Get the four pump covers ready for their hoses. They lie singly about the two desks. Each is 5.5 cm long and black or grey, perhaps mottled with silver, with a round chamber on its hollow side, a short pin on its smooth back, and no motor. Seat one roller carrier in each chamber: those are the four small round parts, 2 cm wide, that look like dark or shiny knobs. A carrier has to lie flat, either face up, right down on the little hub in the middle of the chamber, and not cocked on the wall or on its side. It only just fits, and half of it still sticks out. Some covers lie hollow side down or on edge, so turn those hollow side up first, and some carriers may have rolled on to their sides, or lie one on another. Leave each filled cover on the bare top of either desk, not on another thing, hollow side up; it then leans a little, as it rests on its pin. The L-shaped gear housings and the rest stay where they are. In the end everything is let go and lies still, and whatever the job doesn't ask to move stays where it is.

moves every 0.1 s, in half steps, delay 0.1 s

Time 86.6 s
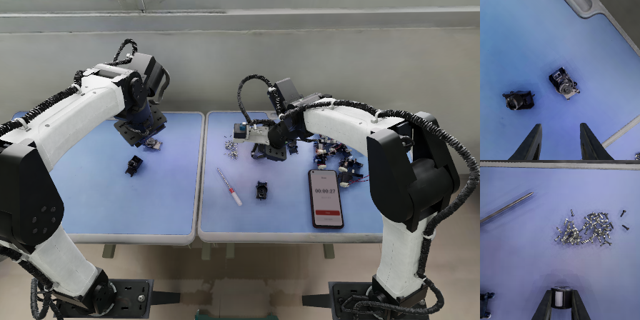C563 R506673336453588501501499600018 L436657341481597517569501572037

R545464489502504440490
R547470489500506440490
R547478489498506438490
R549498483495506435490
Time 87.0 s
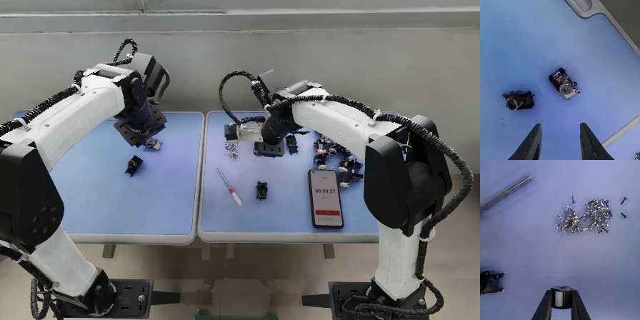C563 R508668336476597505500495600018 L436657341481597517569501572037

R554510480491506433490
R554512478491506433490
R553504482493506435490
R545500489496506444490
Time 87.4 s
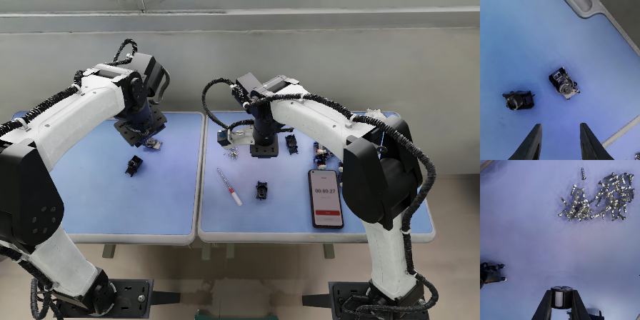C563 R511670335501600504501496600018 L436657341481597517569501572037

R539500493495506452490
R535498492495504464490
R533500490492504471490
R531502486490502475490
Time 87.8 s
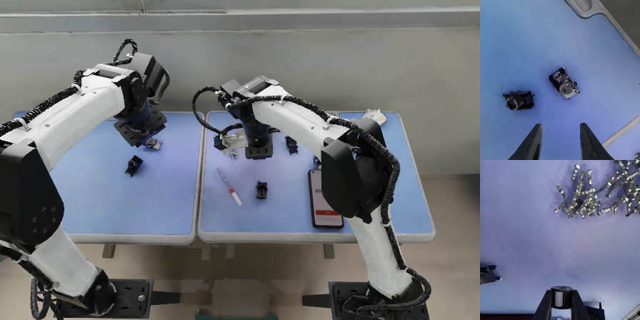C563 R512671335518598504502496600018 L436657341481597517569501572037

R525504488489500479490
R523502488491500481490
R523496488493500483490
R521490489495500486490
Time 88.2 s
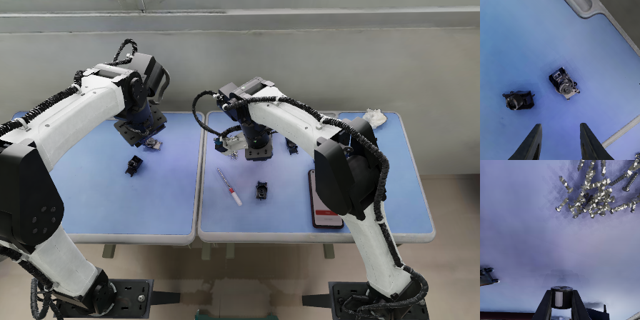C563 R513673334523597501503498600018 L436657341481597517569501572037

R521490491495498488490
R519490491495498488490
R519490491495498488490
R517492491495498490490
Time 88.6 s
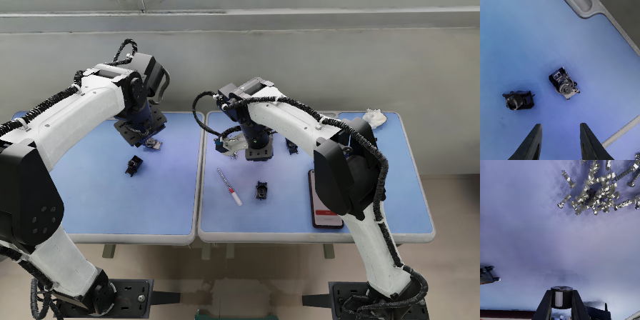C563 R514673334524597501503498600018 L436657341481597517569501572037

R515496491495498492490
R513498493496500494490
R506500496
hold
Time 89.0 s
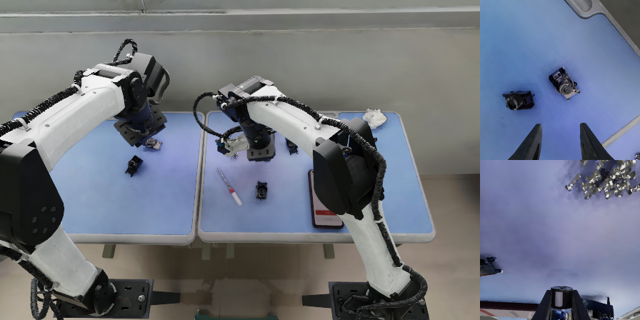C563 R516672333528596499502500600018 L436657341481597517569501572037

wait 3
R498508502
R498518502
R498522502
R498524502
R498522502
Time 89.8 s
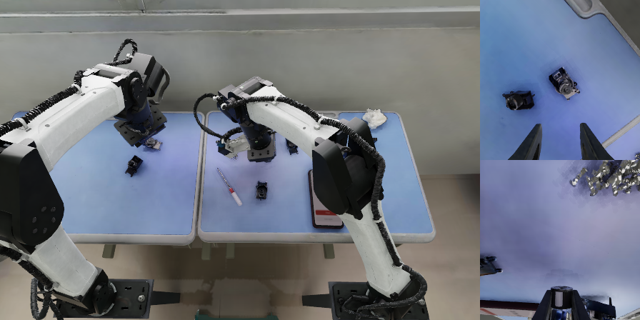C563 R516673333529596499502501600018 L436657341481597517569501572037

R498520502
R496518504
R496516506
R496516506
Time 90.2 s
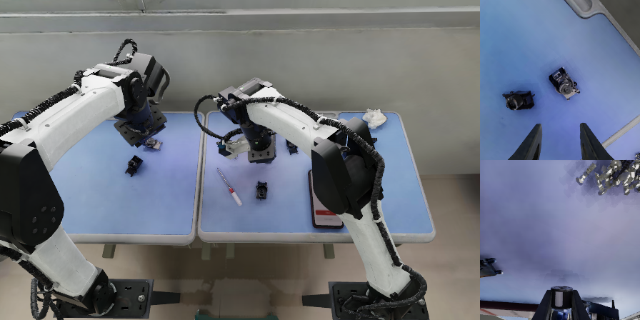C563 R517673332530595498502501600018 L436657341481597517569501572037

R494516506
R496512506502500502519
R496506506502500502519
R496504504502500502514
